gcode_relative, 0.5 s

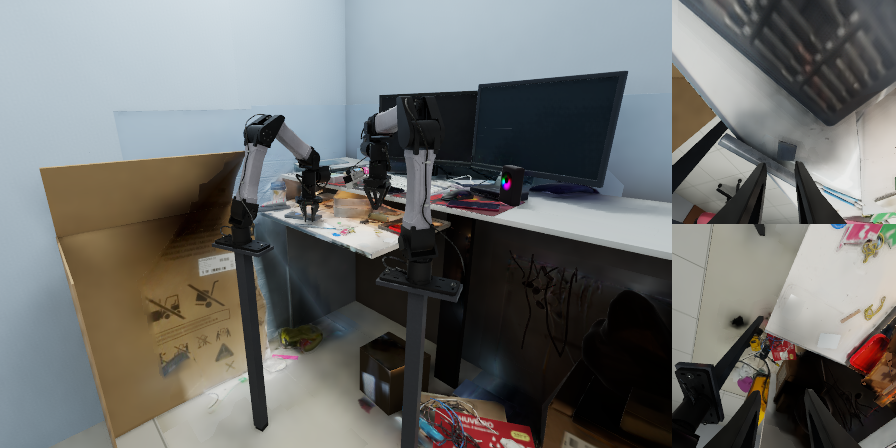R 199 -106 158, -1 2 -100, 100 10 0, 42. L 317 242 30, -6 2 -100, 71 -71 -6, 27. Camera -828 -527 450, 83 46 -31, 48 -88 -2

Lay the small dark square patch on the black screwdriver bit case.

T1 G91 G1 X0.0 Y0.0 Z0.0 A0.0 B0.0 C0.0 S42.1
T2 G91 G1 X0.3 Y-0.1 Z-11.5 A0.2 B-0.1 C-5.7 S26.8
